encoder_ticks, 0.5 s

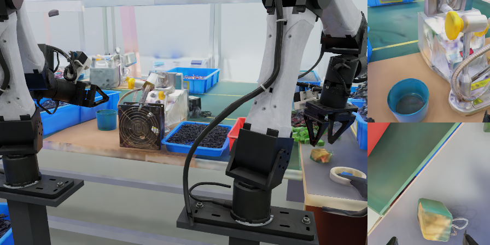R joints -29 105 75 -59 -7 -68, 303 -371 55, 8 11 -99, 64 -77 -3, 53. L joints 24 78 21 31 42 17, 347 263 114, 89 -33 -32, -34 -94 1, 92. Camera -499 -256 313, 92 26 -28, 27 -96 0
1722,3246,2897,1380,1969,1273,53,2324,2934,2288,2401,2527,2243,92

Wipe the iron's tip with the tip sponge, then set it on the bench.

1722,3190,3006,1233,1972,1273,92,2324,2934,2288,2401,2527,2243,92
